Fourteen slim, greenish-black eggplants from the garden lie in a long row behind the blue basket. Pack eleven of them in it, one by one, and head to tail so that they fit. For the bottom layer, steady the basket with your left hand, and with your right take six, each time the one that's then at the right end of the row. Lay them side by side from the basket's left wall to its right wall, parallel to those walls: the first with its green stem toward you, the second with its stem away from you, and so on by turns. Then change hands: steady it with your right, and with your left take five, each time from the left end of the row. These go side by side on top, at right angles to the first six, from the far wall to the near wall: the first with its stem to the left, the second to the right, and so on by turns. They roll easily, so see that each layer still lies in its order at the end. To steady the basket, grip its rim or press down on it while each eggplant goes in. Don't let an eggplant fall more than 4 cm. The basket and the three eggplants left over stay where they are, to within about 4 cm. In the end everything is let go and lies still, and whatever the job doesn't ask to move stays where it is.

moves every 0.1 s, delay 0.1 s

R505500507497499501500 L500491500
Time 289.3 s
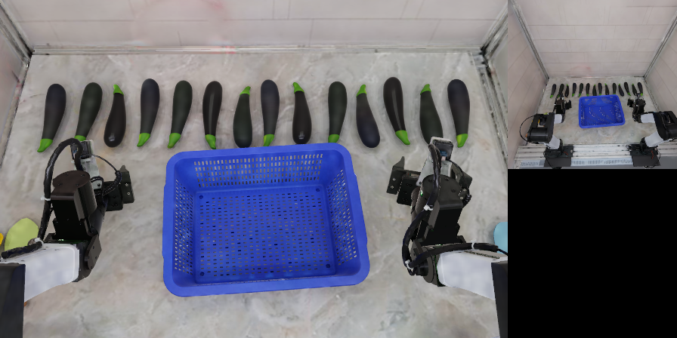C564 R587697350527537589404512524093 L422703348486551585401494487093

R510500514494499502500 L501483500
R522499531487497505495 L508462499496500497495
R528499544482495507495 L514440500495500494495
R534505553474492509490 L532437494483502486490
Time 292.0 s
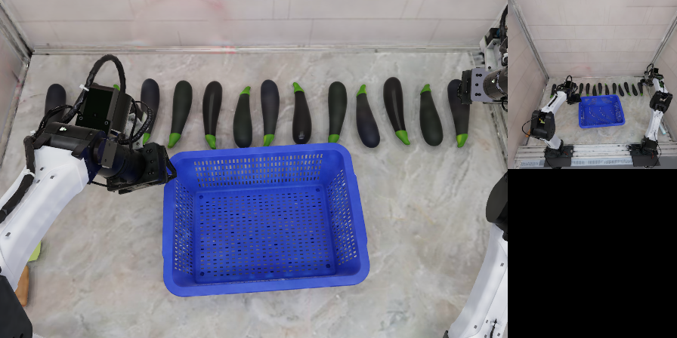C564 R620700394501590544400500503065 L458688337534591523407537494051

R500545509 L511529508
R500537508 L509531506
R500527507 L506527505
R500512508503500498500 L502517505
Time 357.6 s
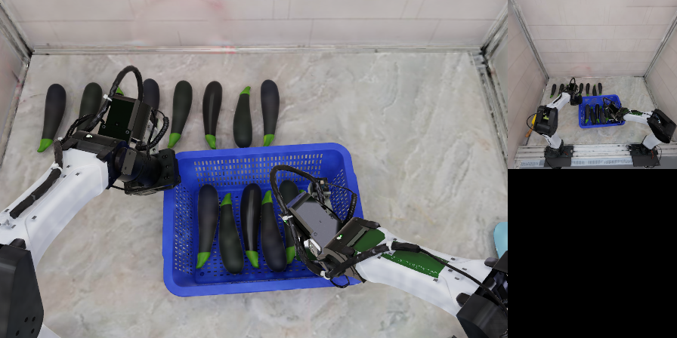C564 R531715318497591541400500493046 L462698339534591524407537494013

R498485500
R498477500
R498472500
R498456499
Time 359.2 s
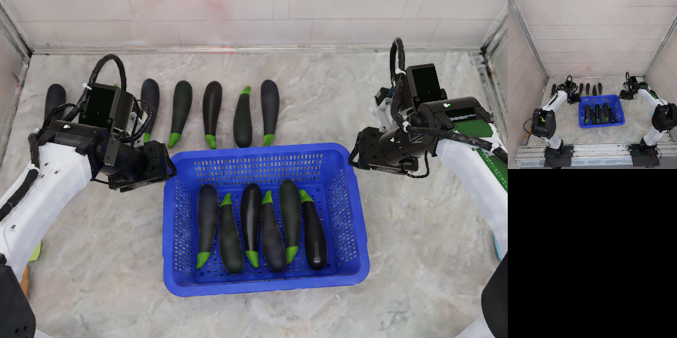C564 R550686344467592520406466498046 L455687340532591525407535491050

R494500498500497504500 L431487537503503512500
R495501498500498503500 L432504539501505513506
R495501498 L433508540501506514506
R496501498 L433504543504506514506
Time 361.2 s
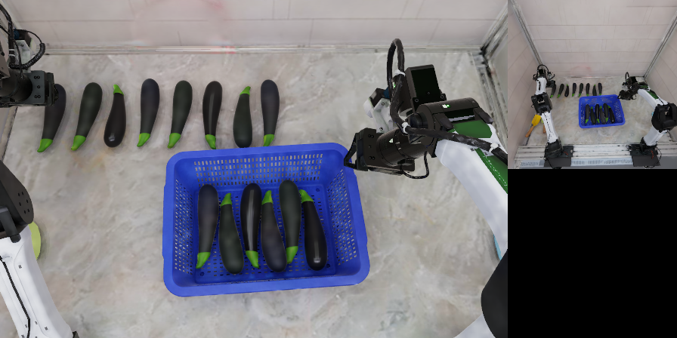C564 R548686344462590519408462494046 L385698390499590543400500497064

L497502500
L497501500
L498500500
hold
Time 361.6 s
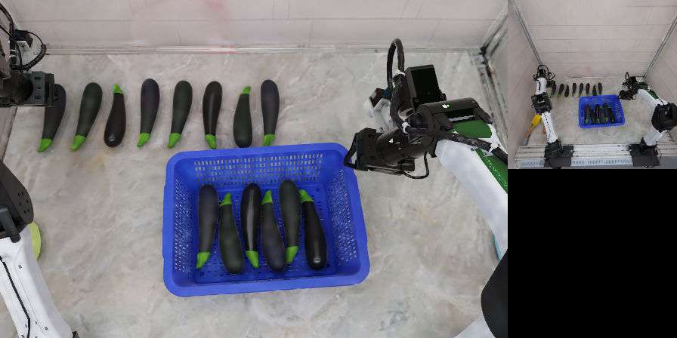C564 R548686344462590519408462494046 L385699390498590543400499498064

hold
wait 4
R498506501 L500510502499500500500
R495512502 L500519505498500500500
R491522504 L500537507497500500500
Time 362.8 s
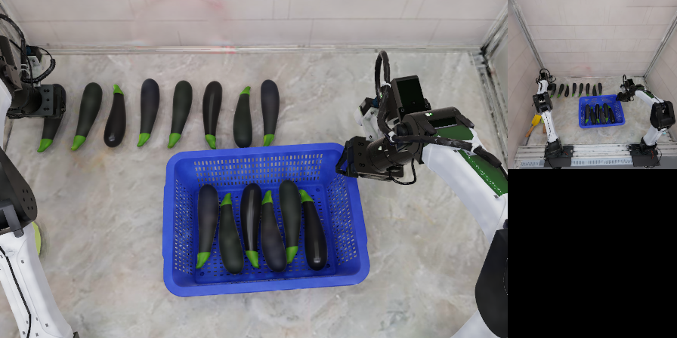C564 R546694344462591517408462494046 L384713390498592539400499497064

R496505507 L503506506
R497503504501501499495 L503501506502501500495
R498503502500501499495 L504501504501501500495
R498503501500501499490 L505502502500501500490
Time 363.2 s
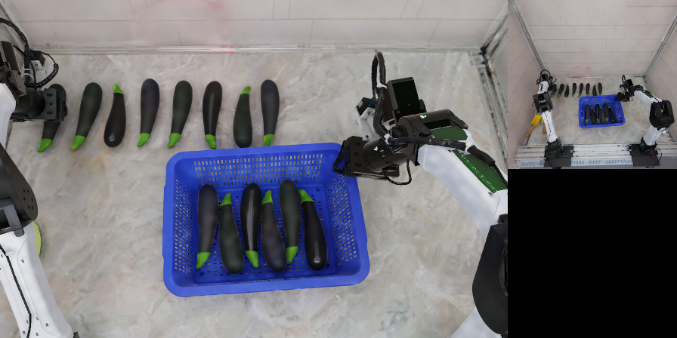C564 R545696346462590519408462493043 L383716391498591540400499497061

R498503501500501499490 L504502502500501500490
R498503501500501500490 L504502502500501499490
R499503500499500500490 L503502501500501499490
R500502499499500500490 L503502501500500499490
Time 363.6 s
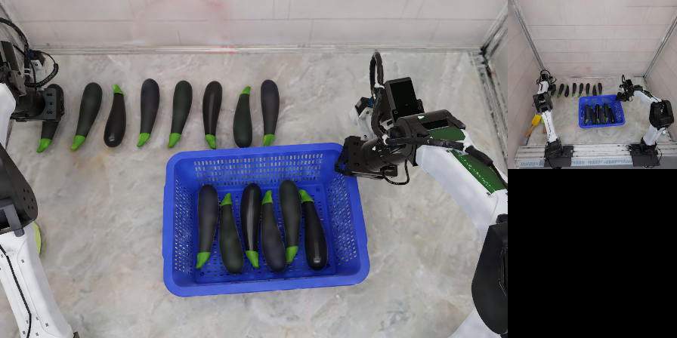C564 R544696346462590520407463494027 L383716391498591541400499497045

R500501499499500500490 L502501501500500500490
R500499500500500500490 L502500501500500500490
R500499500500500500490 L502500501500500500490
R500499500500500500492 L502500501500500500490
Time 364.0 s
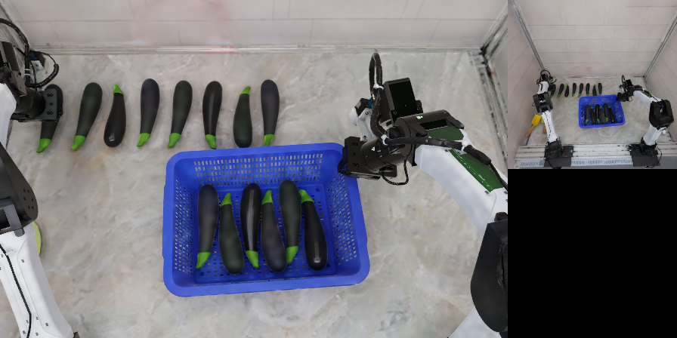C564 R544697346462591519407463494013 L383716391498591541400499497039

R500499500500500500494 L502500501500500500495
R500499500500500500495 L501500501500500500495
R500499500500500500495 L501500500500500500495
R500499500500500500505 L500492500500500500505
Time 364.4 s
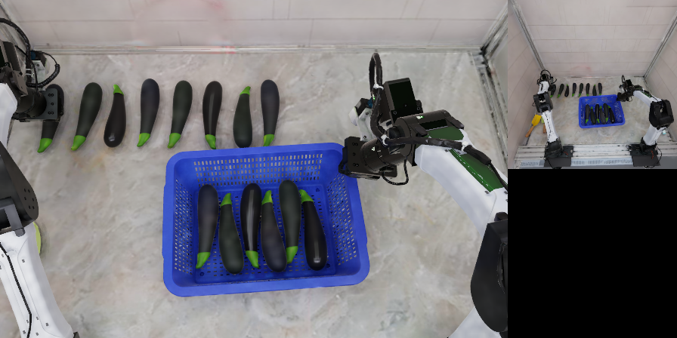C564 R544697346462591519407463494013 L384716392498591541400499498039

L500485500
L500465499501500500500
L500447499503500500500
L508430493505503500500
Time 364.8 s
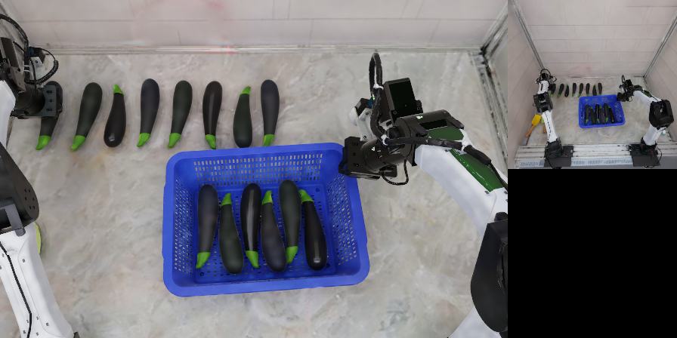C564 R544697346462591519407463494013 L384711393498591541400498498039

L518417488506506499500
L538414478503513499500
L555413474501519500500
L571425469500525501500
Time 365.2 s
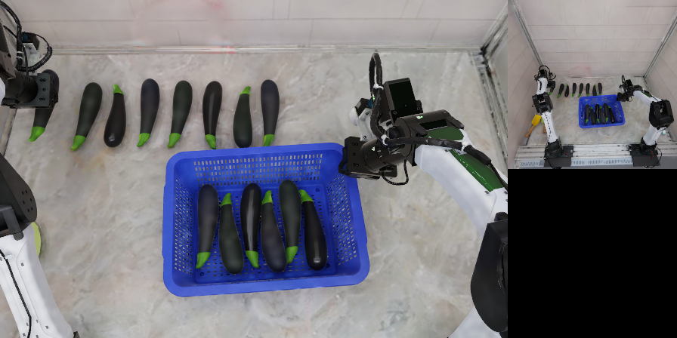C564 R544697346462591519407463494013 L391696389502591541400499506039

L579441464499528501500
L580459458499530500500
L577470456499529500500
L573477458501529500500
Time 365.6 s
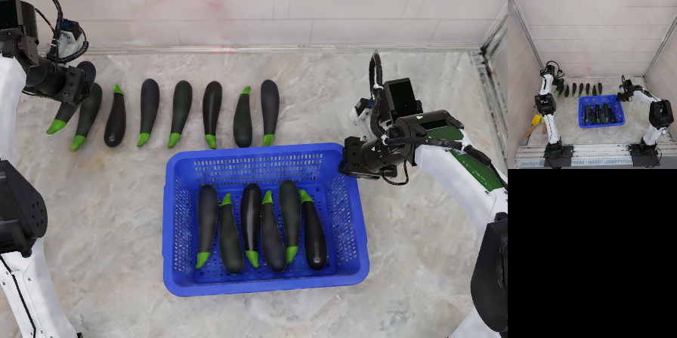C564 R544697346462591519407463494013 L414684381512592537405499531039

L573478461503529500500
L574478463504529499500
L575477465506529499500
L575478466506529498500
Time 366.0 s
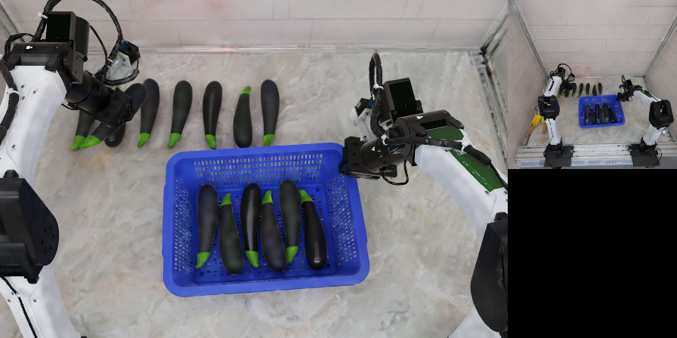C564 R544697346462591519407463494013 L442684368523593528421501561039

L574480465506529498500
L573481464505529498500
L572483463504529498500
L572485462504528497500
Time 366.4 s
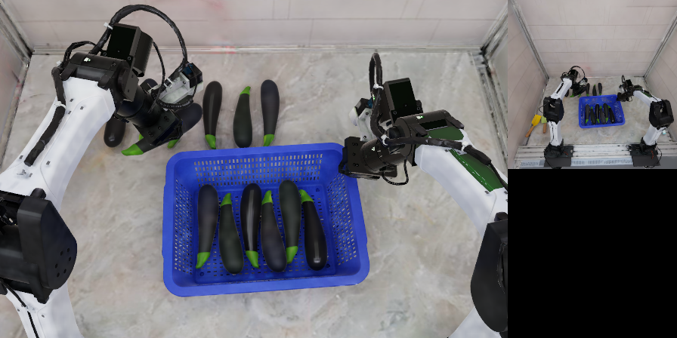C564 R544697346462591519407463494013 L468683358531593521444500583039

L571487461503528497500
L570491461502528497500
L569496462502528497500
L564506467501525497500
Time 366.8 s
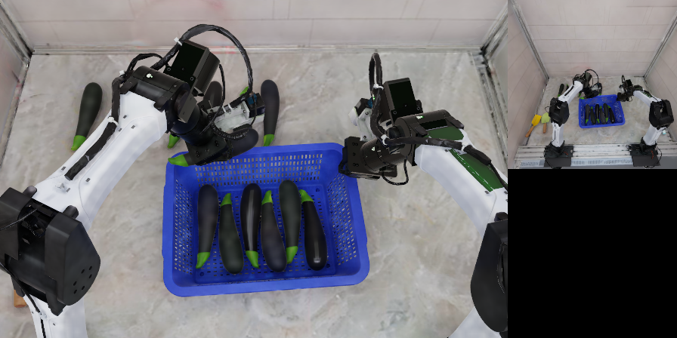C564 R544697346462591519407463494013 L493682346537592512472498596039

L559518471500523498500
L538524482500515499500
L520522493501509498500
L506509500502504497500
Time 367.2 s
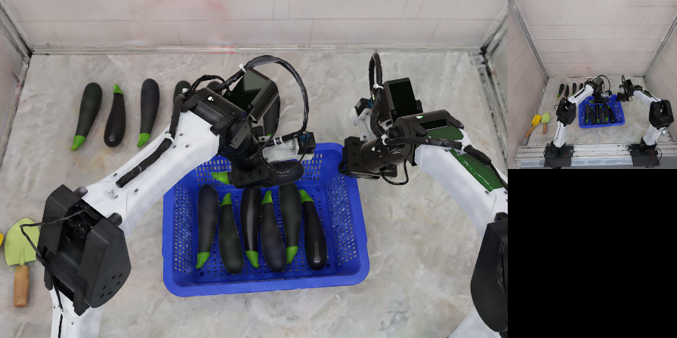C564 R544697346462591519407463494013 L510691338538593503492500600039

L499502503501501497500
L498498502
L497497501
L496498500
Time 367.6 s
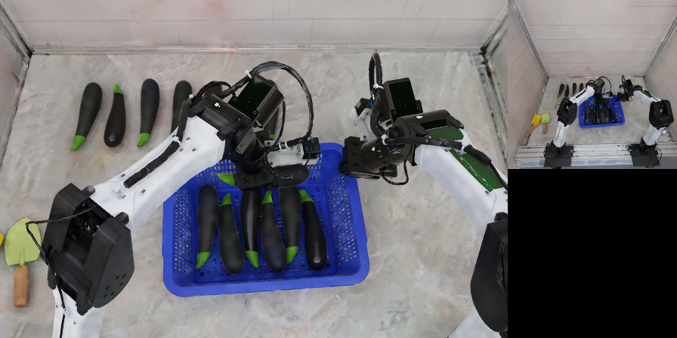C564 R544697346463591519407463494013 L511692339539592505492498600039

L495498499
L495498499
L496497499
L499496499
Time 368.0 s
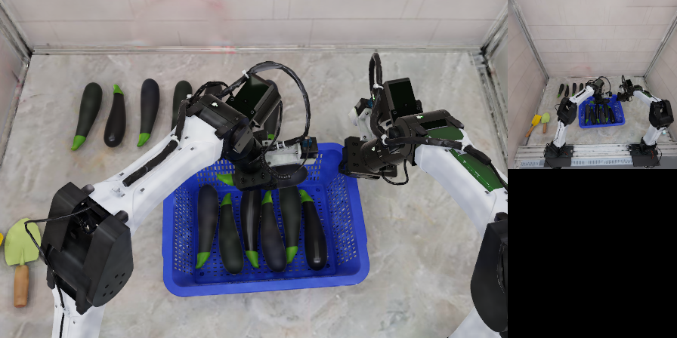C564 R544697346463591519407463494013 L509693339539592504492499600039

L500495498
L500495498
L500495499
L500494500
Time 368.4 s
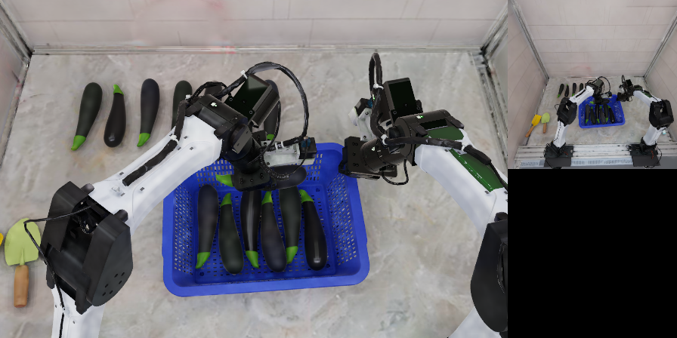C564 R544697346463591519407463494013 L509693339540592503492500600039

L500494500
L500494500
L500495500
L500496500
hold
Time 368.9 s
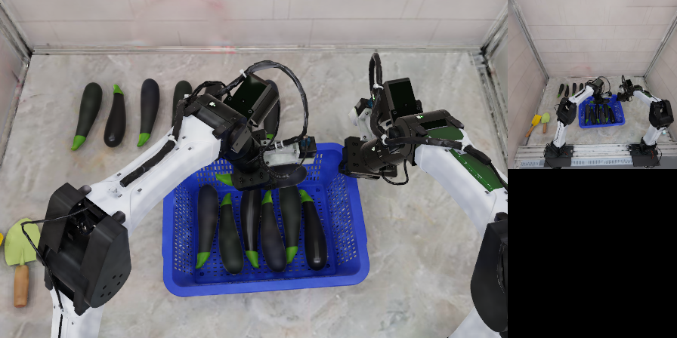C564 R544697346463591519407463494013 L509692339540591504492499600039

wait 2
L500509502
L500517504
L500529507
L500538510
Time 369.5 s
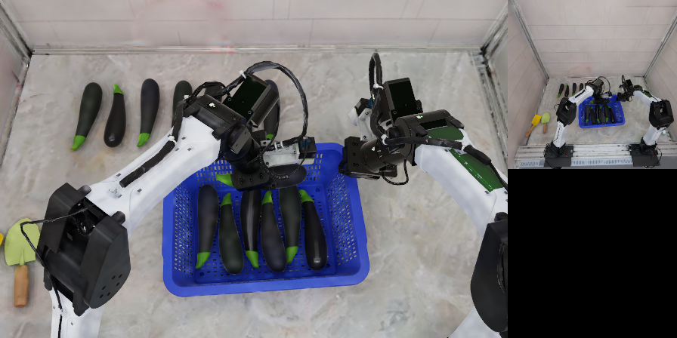C564 R544697346463591519407463494013 L509693339540591504493499600039

L500538512
L500537512
L501532509
L501526506
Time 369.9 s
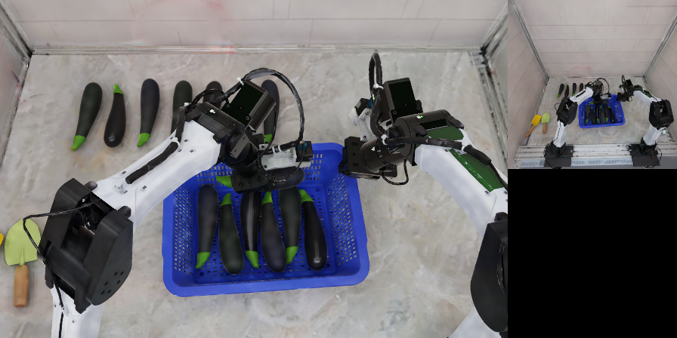C564 R544697346463591519407463494013 L509699341541591505493497600039

L501521504
L500519503
L500520502497500502500
L499520502497500502500
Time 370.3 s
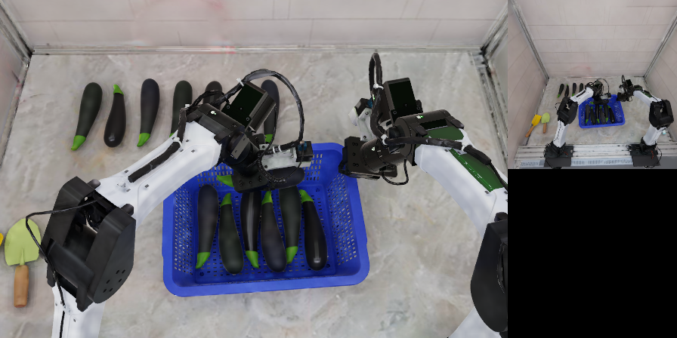C564 R544697346463591519407463494013 L509700341541591506493497600039

L499517500497500502514
L500509500499500501508
L500495499
L500487499
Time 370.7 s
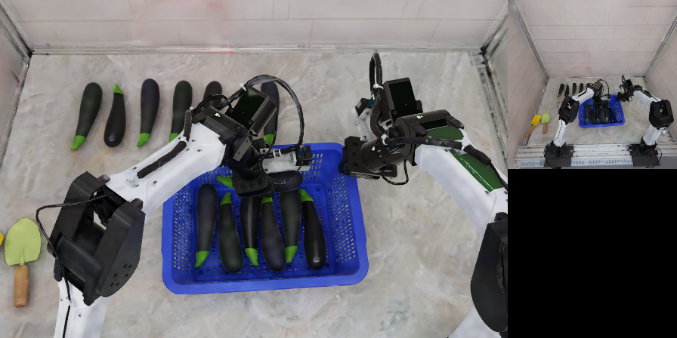C564 R544697346463591519407463495013 L509704341540592503493500600047

L500480497
L500473496
L500455495
L501440493
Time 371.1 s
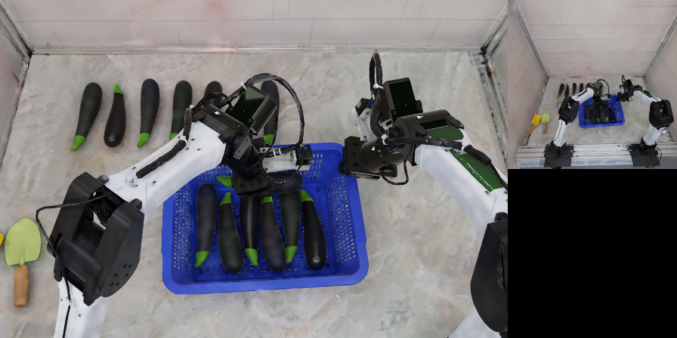C564 R544697346463591519407463495013 L509702341539592502493501600047

L480437502502492499500
L458440511502484499500
L435454520500475500500
L422468530500469500500
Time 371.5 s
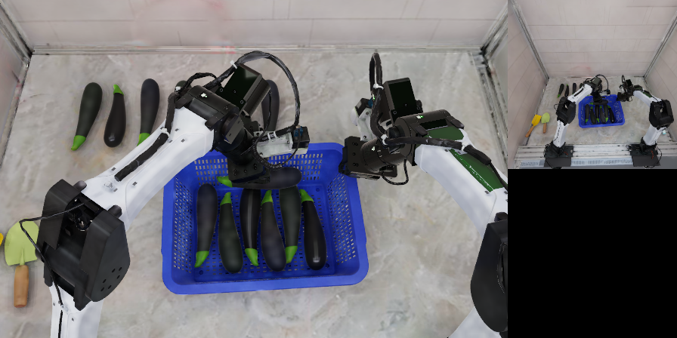C564 R544697346463591519407463495013 L501687345541591508483498599047

L419482531499468501505
L422490529498468502505
L427489532500468502506
L427487533501468501500
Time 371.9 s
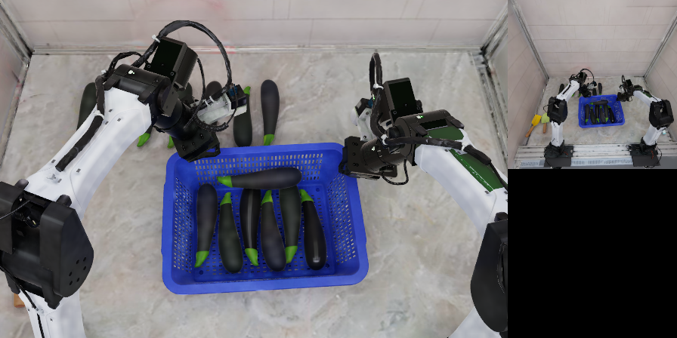C564 R544697346463591519407463495013 L475686357536592518452501588052

L426486534502468501500
L426486536503468501500
L426486539504468502500
L427490541503468502500
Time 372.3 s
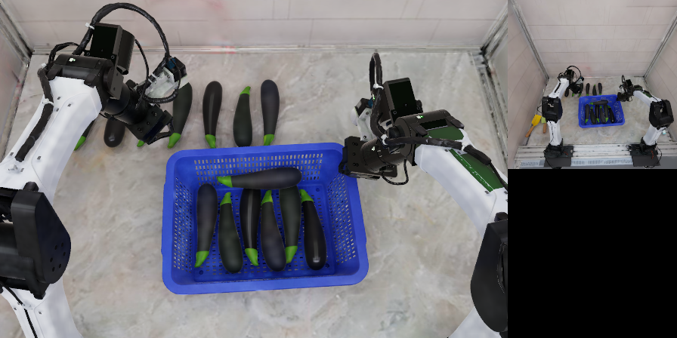C564 R544697346463591519407463495013 L450683367528591530426501568054

L427500541501467502506
L426507539499467501506
L426513536499467501506
L426515535499467501500
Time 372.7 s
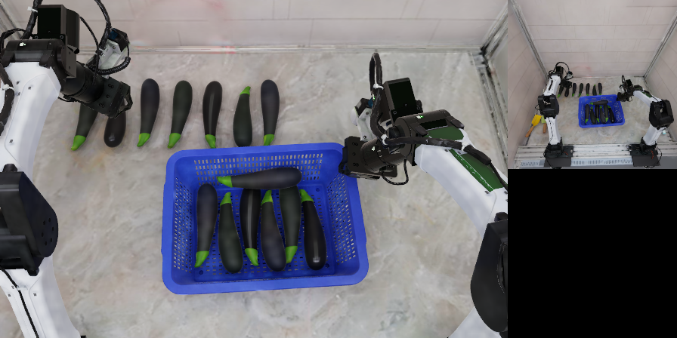C564 R544697346463591519407463495013 L426685381517591538409500541061

L433523530499470501500
L441530528499472501500
L461532517499480502500
L477528513500487502500
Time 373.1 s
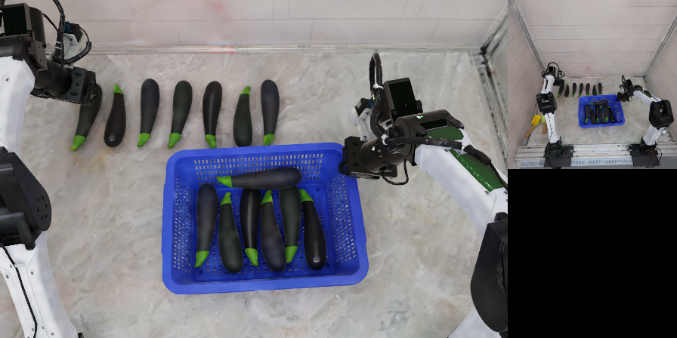C564 R544697346463591519407463495013 L407696389507592539401501516062

L490514509502492502500
L495504507502495502500
L496502504501496502500
L496501503500496502500
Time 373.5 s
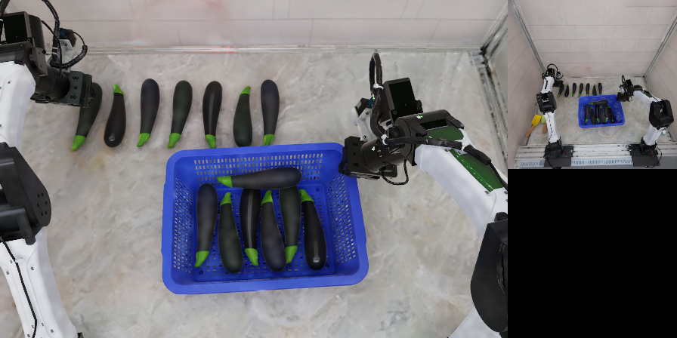C564 R544697346463591519407463495013 L405699390506591540401501512062

L497502502500496502500
L497501502500496502500
L498501502500497502500
L499501501
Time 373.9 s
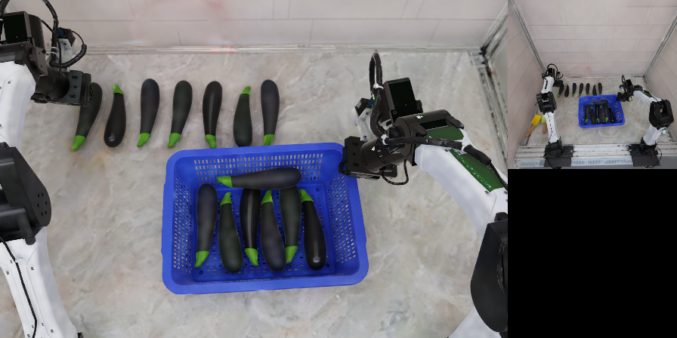C564 R544697346463591519407463495013 L404699391504591540400500509062

hold
hold
hold
hold
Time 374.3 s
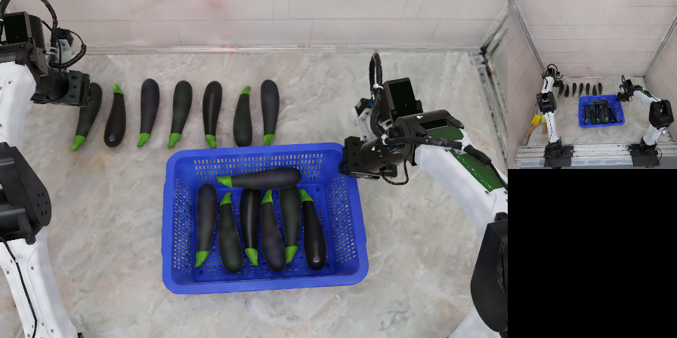C564 R544697346463591519407463495013 L403699391502592540400499508062

hold
L501509503
L501518506
L502536507
L502552505
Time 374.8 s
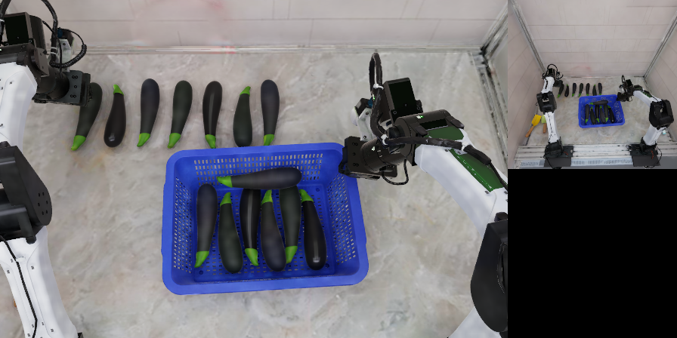C564 R544697346463591519407463495013 L403702393502591542400499508062

L503550502
L502539503
L501517505
L501503506503501501500
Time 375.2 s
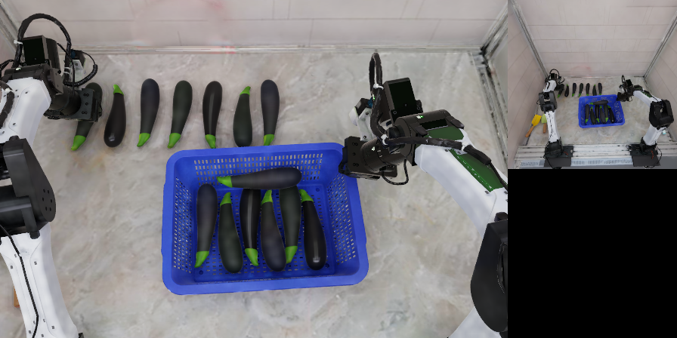C564 R544697346463591519407463495013 L403717392503592538400500508062

L502498504503501501495
L502499501501501500495
L502500499500501500490
L503500497500501500490
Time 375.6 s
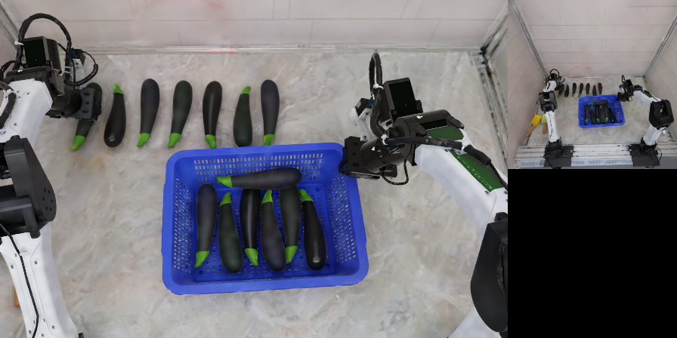C564 R544697346463591519407463494013 L403717393502591541400499508055

L503500498500501500490
L502499498500501500490
L501494501501501500490
L500493501501501500490
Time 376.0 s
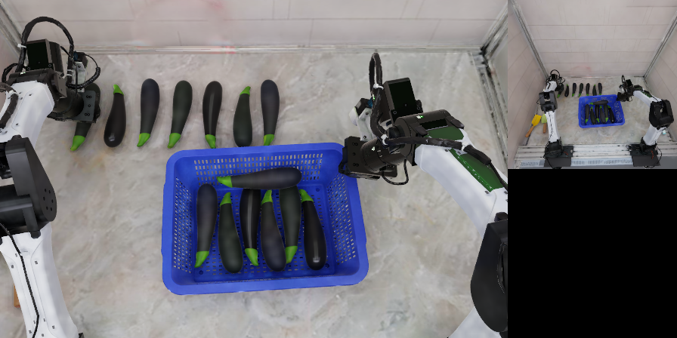C564 R544697346463591519407463494013 L404718393503592539400499508041

L500493501501501500490
L500493501501501500490
L500494501501501500490
L500494501501501500495
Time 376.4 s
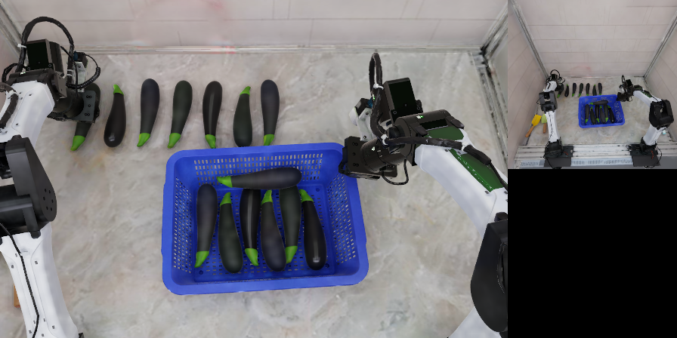C564 R544697346463591519407463494013 L404718393503592539400499509039

L500494501501500500495
L500487501501500500495
L500479501501500500505
L500459501
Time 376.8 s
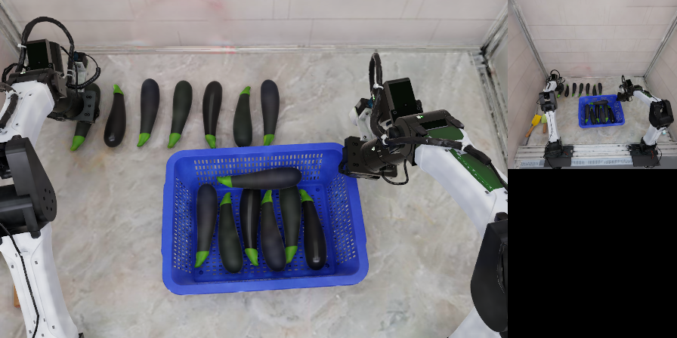C564 R544697346463591519407463494013 L404718392503592539400499509039

L500440501
L504434489502486500500
L509436473501472499500
L515457457499456498500
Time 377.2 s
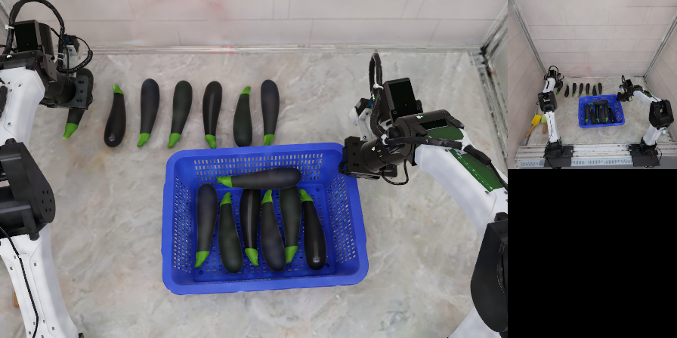C564 R544697346463591519407463494013 L405700391499591541400499501039

L517476453499447498500
L513496452499440498500
L508505455500436499500
L503508455500433500500
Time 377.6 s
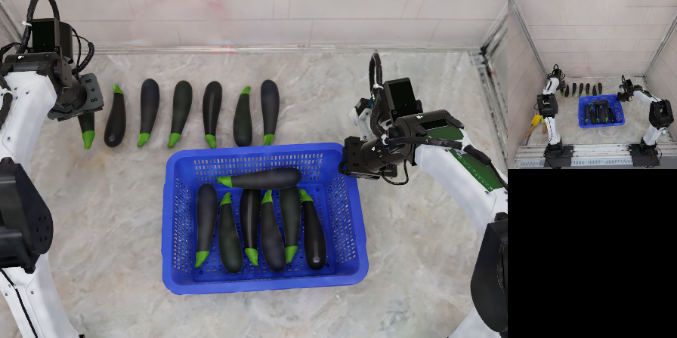C564 R544697346463591519407463494013 L414693376484592535410501456039

L502506452501432501500
L502508448501432502500
L503511444500432503500
L503527444499435504500
